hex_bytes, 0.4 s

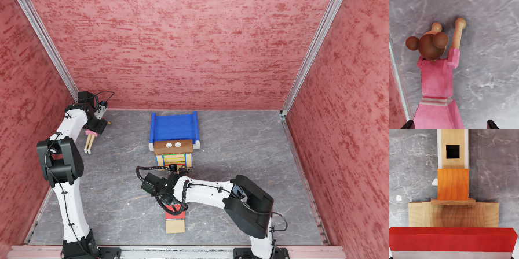R -78 837 342, -1 93 38, 100 -1 5, 78. L -478 798 670, -21 89 41, 92 32 -24, 61. Camera 893, 0 77 64, 100 0 0

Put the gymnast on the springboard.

8008008008008008003898057FA80080580D8005BD
